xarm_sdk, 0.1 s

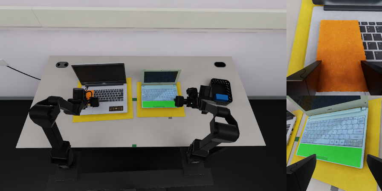R 335 -300 112, 55 46 -70, 19 -88 -43, 80. L 380 302 37, 64 2 -77, 5 -100 2, 56. Camera -143 -39 1000, 50 -3 -86, -2 -100 2
right.set_servo_cartesian([335.5, -300.3, 111.8, -148.3, -35.2, -7.5])
right.set_gripper_position(850)
left.set_servo_cartesian([379.7, 302.1, 36.8, 178.8, -39.6, 3.4])
left.set_gripper_position(601)

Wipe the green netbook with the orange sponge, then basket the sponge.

right.set_gripper_position(846)
left.set_servo_cartesian([377.4, 322.4, 35.8, 179.3, -39.4, 3.0])
left.set_gripper_position(421)
